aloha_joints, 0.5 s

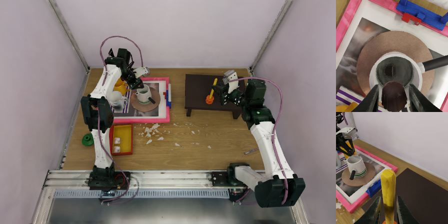R joints 3 60 59 -20 -34 -12, 330 -193 323, 75 59 -30, 62 -78 0, 10. L joints -9 123 119 -68 22 50, 470 165 161, 23 -42 -88, -89 -46 -1, 24. Camera -173 16 950, 51 0 -86, 0 -100 0
[-0.158, 2.149, 2.083, -1.181, 0.391, 0.873, 0.26, 0.055, 1.054, 1.034, -0.347, -0.590, -0.217, 0.11]

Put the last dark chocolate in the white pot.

[-0.190, 2.190, 1.962, -1.006, 0.371, 0.830, 0.15, 0.055, 1.054, 1.034, -0.347, -0.590, -0.217, 0.00]
